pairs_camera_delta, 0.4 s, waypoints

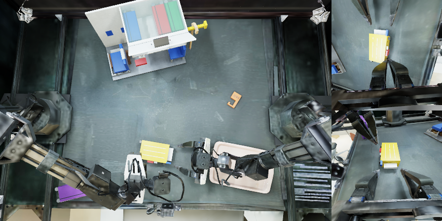R 45 163 817, -88 -6 47, 16 -97 18, 63. L -75 188 782, 24 -13 96, 2 99 13, 0. Camera 867, -1 -17 -99

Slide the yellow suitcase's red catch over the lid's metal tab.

R: position x=-15 y=-1 z=+15 rotation rx=+0.1 ry=+0.7 rz=+0.2 grip=+1 | L: position x=-2 y=-4 z=+23 rotation rx=+0.8 ry=-1.2 rz=+0.2
